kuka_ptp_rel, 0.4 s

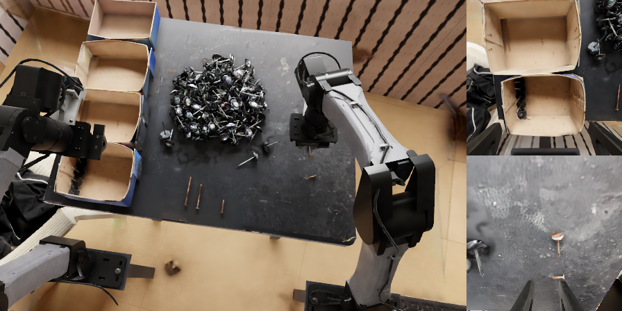R joints 21 118 94 -70 0 16, 349 -172 67, -7 -2 -100, 8 -100 1, 27. L joints -1 69 67 -71 0 -1, 242 311 188, 28 1 -96, 1 -100 0, 92. Camera 15 -39 903, 32 4 -95, 14 -99 0

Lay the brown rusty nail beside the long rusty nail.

R: PTP_REL {A1 -2.28, A2 2.20, A3 -2.37, A4 4.40, A5 -0.08, A6 -2.33}
R: GRIP(26.9)
L: GRIP(92.0)
